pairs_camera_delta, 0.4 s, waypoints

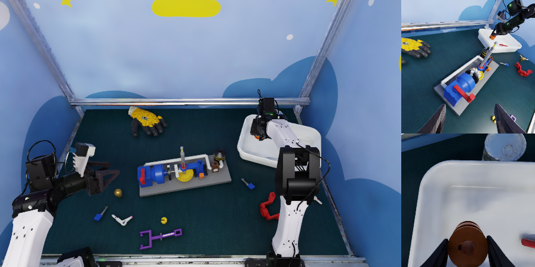R 269 -11 1019, 12 12 99, 96 24 -14, 44. L -291 117 740, 68 -24 69, 73 31 -61, 59. Camera 883, 0 -64 -77

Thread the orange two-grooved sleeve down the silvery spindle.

R: position x=-53 y=-48 z=-40 rotation rx=+8.6 ry=-4.9 rz=-1.5 grip=-44 | L: position x=+5 y=-28 z=-9 rotation rx=-8.7 ry=+3.5 rz=-7.3 grip=+1
